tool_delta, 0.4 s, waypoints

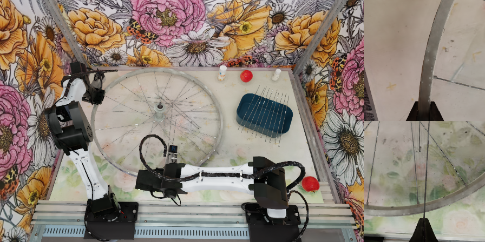R -53 817 247, -8 88 46, 99 12 -6, 2. L -397 850 616, 0 94 35, 97 9 -25, 13. Camera 928, 0 86 51, 100 1 0

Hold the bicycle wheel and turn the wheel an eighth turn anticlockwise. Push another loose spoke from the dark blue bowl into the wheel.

R544504545498502495498 L500500500500500500495
